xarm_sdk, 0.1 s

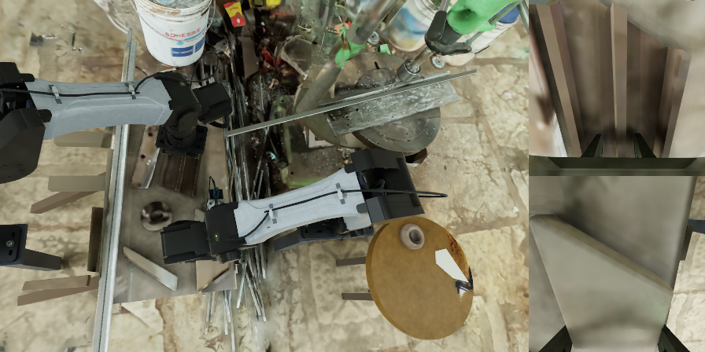R -39 -79 18, 0 -2 -100, -4 -100 2, 76. L 195 -21 22, 3 -6 -100, -19 -98 5, 32. Camera -113 -1 747, 30 -27 -91, -10 -96 25
right.set_servo_cartesian([-38.9, -79.4, 18.0, 178.8, -0.1, -2.3])
right.set_gripper_position(698)
left.set_servo_cartesian([194.6, -21.5, 22.4, 176.9, -2.4, -11.0])
left.set_gripper_position(293)

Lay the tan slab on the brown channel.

right.set_servo_cartesian([-38.9, -79.5, 18.0, 178.9, -0.1, -2.2])
right.set_gripper_position(315)
left.set_servo_cartesian([188.0, -9.5, 3.1, 180.8, 0.6, -11.1])
